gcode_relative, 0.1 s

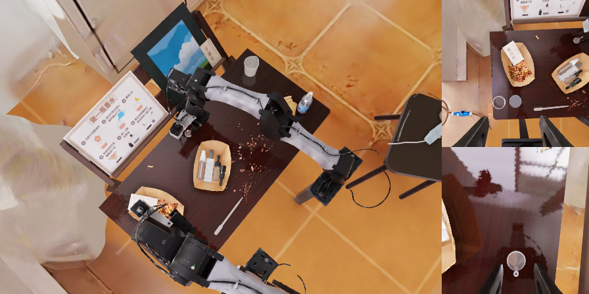R 482 -7 36, -8 49 -87, 99 17 1, 38. L 269 270 302, 46 -1 -89, -1 -100 0, 59. Camera 128 215 1230, 18 -20 -96, -75 -67 0

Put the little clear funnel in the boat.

T1 G91 G1 X0.2 Y0.3 Z0.6 A0.0 B0.0 C0.0 S37.9
T2 G91 G1 X0.0 Y0.0 Z0.0 A0.0 B0.0 C0.0 S59.9
